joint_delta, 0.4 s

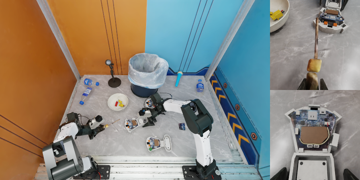R joints 30 123 77 -27 -48 -73, 309 16 16, -21 73 -65, 95 32 5, 81. L joints 25 76 34 -42 50 82, 234 271 69, 39 -67 -63, -86 -50 1, 19. Camera -123 51 882, 63 1 -77, 1 -100 -1

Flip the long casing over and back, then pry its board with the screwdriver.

R507453542368510516501 L499510398740464359481
